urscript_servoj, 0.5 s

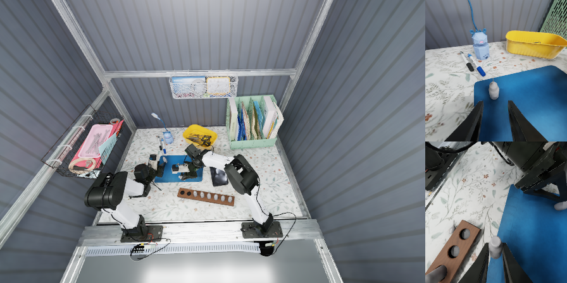R joints 45 123 91 -33 -36 -53, 279 116 67, -19 66 -73, 96 27 0, 19. L joints 2 99 20 56 16 8, 385 266 57, 89 -25 -37, -27 -96 0, 41. Camera -130 -60 892, 63 -1 -77, -3 -100 -1
servoj([0.7902, 2.1542, 1.5831, -0.5683, -0.6330, -0.9267]) # right
rq_move(202) # right
servoj([0.0281, 1.7196, 0.3415, 0.9693, 0.2788, 0.1432]) # left
rq_move(142) # left

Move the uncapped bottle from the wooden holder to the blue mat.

servoj([0.5706, 2.3551, 1.4885, 0.0569, -1.0938, -0.7572]) # right
rq_move(215) # right
